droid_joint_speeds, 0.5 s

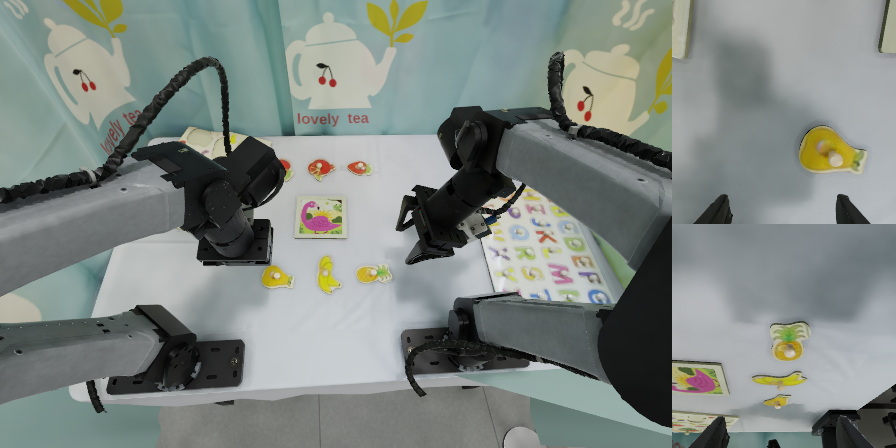R joints 5 68 44 -67 -24 90, 159 -147 98, -5 41 -91, -100 -8 1, 62. L joints -39 66 40 -58 -5 -36, 156 125 75, 15 0 -99, -4 -100 -1, 59. Camera -104 3 580, 54 -6 -84, -6 -100 3

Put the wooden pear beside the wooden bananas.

[0.00, 0.00, 0.00, 0.00, 0.00, 0.00, 0.33, 0.20, -0.09, 0.02, -0.10, 0.02, 0.20, 0.35]
